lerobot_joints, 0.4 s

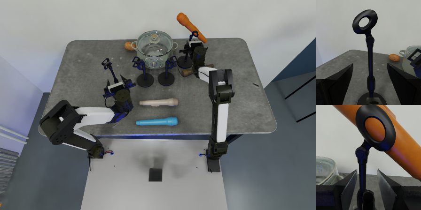R joints 10 129 85 43 1 1, 642 -206 180, 99 14 -4, 14 -99 -3, 37. L joints -45 82 27 55 -70 0, 331 209 211, 90 44 -4, 43 -90 -1, 63. Camera -175 -23 888, 47 1 -88, 1 -100 -1
{"right_j1.pos": 9.7, "right_j2.pos": 128.8, "right_j3.pos": 85.2, "right_j4.pos": 42.9, "right_j5.pos": 0.7, "right_j6.pos": 1.2, "right_grip.pos": 42, "left_j1.pos": -44.6, "left_j2.pos": 82.3, "left_j3.pos": 26.7, "left_j4.pos": 55.4, "left_j5.pos": -70.0, "left_j6.pos": 0.2, "left_grip.pos": 72}

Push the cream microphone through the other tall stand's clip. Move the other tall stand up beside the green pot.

{"right_j1.pos": 9.7, "right_j2.pos": 128.5, "right_j3.pos": 84.7, "right_j4.pos": 43.4, "right_j5.pos": 0.7, "right_j6.pos": 1.2, "right_grip.pos": 45, "left_j1.pos": -44.6, "left_j2.pos": 82.1, "left_j3.pos": 26.7, "left_j4.pos": 55.4, "left_j5.pos": -69.8, "left_j6.pos": 0.2, "left_grip.pos": 73}
